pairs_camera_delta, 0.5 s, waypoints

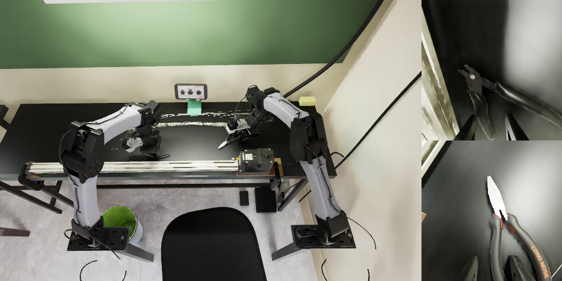R 119 -11 1047, -51 64 57, -43 -77 48, 37. L -230 55 1007, 11 63 77, -4 -77 64, 32. Camera 909, -2 -51 -86

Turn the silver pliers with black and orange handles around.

R: grip=+1 | L: position x=-2 y=+11 z=+3 rotation rx=-1.4 ry=-0.4 rz=+0.8 grip=-1
